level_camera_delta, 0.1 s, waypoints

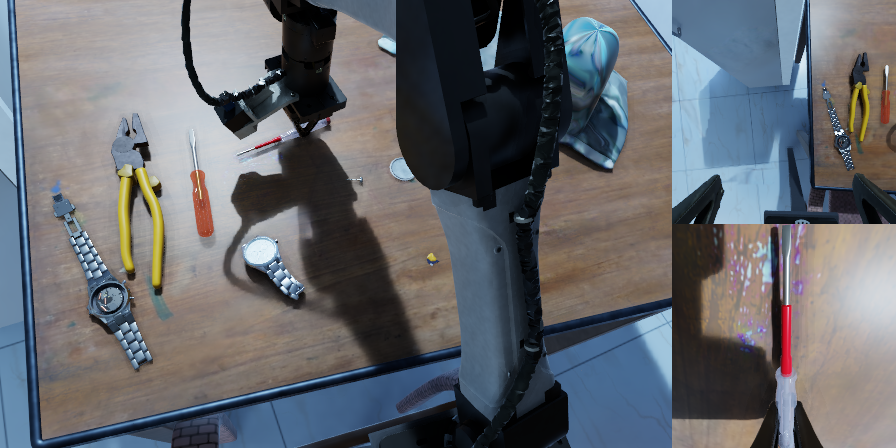R 15 525 417, 1 100 -1, -50 1 86, 12. L -351 241 145, -13 90 42, 95 0 30, 93. Camera 542, 11 89 45, 99 -12 0

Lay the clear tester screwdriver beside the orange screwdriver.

R501500500500500500488 L500500500
